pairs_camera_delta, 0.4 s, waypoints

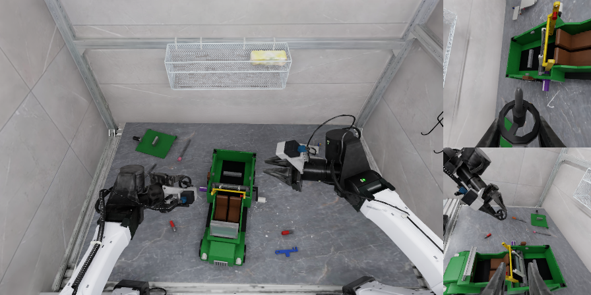R 123 50 684, -91 -4 41, 24 -86 44, 26. L -122 110 788, 59 -18 79, 6 98 18, 41. Camera 899, 0 -63 -78

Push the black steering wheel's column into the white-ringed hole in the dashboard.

R: position x=-2 y=+0 z=+3 rotation rx=-0.3 ry=+0.1 rz=-0.2 grip=-1 | L: position x=+61 y=-30 z=-36 rotation rx=+18.9 ry=+16.5 rz=+9.4 grip=-41
